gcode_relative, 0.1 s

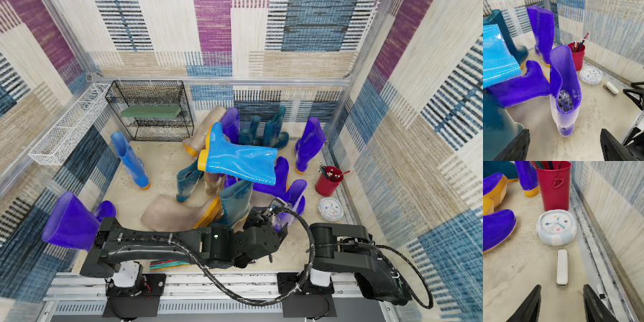R 116 -475 88, 89 -12 -45, -14 -99 -1, 44. L 128 -174 287, 69 -59 -42, -66 -75 -3, 70. Camera -133 -68 868, 64 -1 -77, -1 -100 1

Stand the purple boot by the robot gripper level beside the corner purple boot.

T1 G91 G1 X0.0 Y0.0 Z0.0 A0.0 B0.0 C0.0 S45.0
T2 G91 G1 X-0.1 Y0.1 Z-0.3 A0.2 B-0.1 C0.0 S69.1
